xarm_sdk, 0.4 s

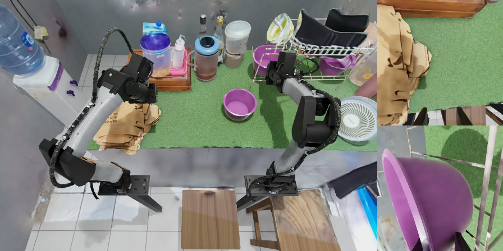R 500 -344 155, 80 -6 -59, -59 5 -81, 28. L 282 179 245, 44 -13 -89, -2 -99 13, 30. Camera -187 14 901, 47 2 -88, 1 -100 -2
right.set_servo_cartesian([500.3, -344.1, 155.3, -126.3, 0.2, -94.3])
right.set_gripper_position(259)
left.set_servo_cartesian([281.5, 179.2, 245.3, 171.5, -26.1, 2.5])
left.set_gripper_position(277)

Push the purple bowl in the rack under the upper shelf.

right.set_servo_cartesian([514.6, -347.2, 177.1, -118.8, 0.3, -94.2])
right.set_gripper_position(255)
left.set_servo_cartesian([281.5, 179.2, 245.3, 171.5, -26.0, 2.5])
left.set_gripper_position(276)
